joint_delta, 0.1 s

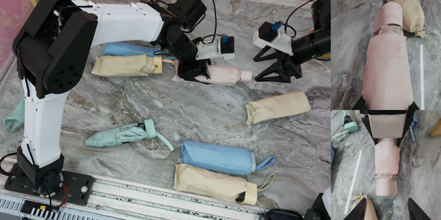R joints 6 114 89 -66 -44 -89, 357 -148 117, -9 70 -71, 100 9 -4, 58. L joints -34 117 83 -31 30 45, 346 -25 70, 4 -62 -78, -100 -9 2, 40. Camera -120 4 706, 47 9 -88, 19 -98 1

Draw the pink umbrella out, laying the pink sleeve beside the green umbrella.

R500501496507501502499 L499502503496498501460
